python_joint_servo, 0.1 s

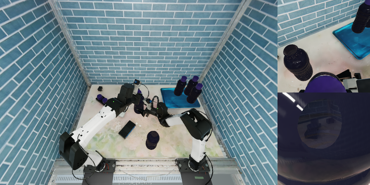R joints 34 112 49 55 -24 -4, 382 40 132, 51 85 -14, 86 -52 -1, 73. L joints -35 82 77 -24 -5 -3, 372 62 296, 75 -43 -50, -49 -87 1, 46. Camera -115 70 882, 65 -2 -76, -1 -100 2
right.servo_j([0.597, 1.961, 0.860, 0.954, -0.424, -0.066])
right.gripper.move(0.073)
left.servo_j([-0.609, 1.433, 1.341, -0.426, -0.089, -0.047])
left.gripper.move(0.046)

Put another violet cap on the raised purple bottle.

right.servo_j([0.597, 1.961, 0.860, 0.956, -0.424, -0.065])
right.gripper.move(0.033)
left.servo_j([-0.613, 1.478, 1.365, -0.407, -0.091, -0.049])
left.gripper.move(0.000)
